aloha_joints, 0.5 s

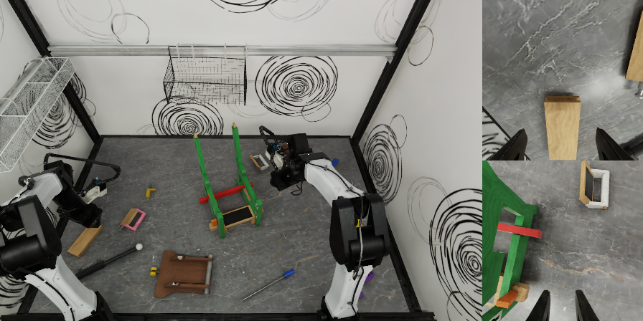R joints 9 107 81 -39 -15 -18, 431 -185 116, 37 33 -87, 53 -84 -9, 24. L joints 23 106 73 -56 0 46, 310 442 59, 4 0 -100, -38 -93 -1, 69. Camera -125 -53 897, 64 -1 -77, -1 -100 1
[0.404, 1.853, 1.281, -0.976, 0.006, 0.806, 0.73, 0.159, 1.862, 1.413, -0.678, -0.266, -0.318, 0.25]

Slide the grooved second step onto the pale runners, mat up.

[0.401, 1.875, 1.285, -0.988, -0.021, 0.802, 0.74, 0.159, 1.862, 1.413, -0.678, -0.266, -0.318, 0.25]
